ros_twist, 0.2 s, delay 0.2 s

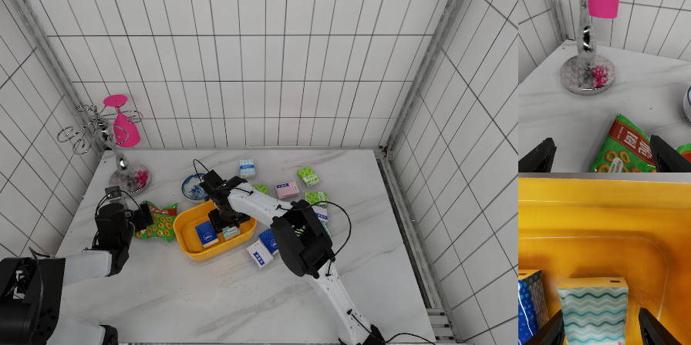R 384 38 25, 21 9 -97, 44 -90 1, 67. L 391 334 106, 89 20 -42, 25 -97 7, 89. Camera -123 -68 878, 65 1 -76, 0 -100 -1

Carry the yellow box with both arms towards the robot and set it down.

right_twist: {linear: {x: 0.022, y: -0.079, z: 0.111}, angular: {x: 0.19, y: 0.07, z: 0.02}}
right_gripper: {position: 0.062}
left_twist: {linear: {x: -0.054, y: -0.082, z: 0.011}, angular: {x: -0.21, y: 0.49, z: 0.04}}
left_gripper: {position: 0.076}
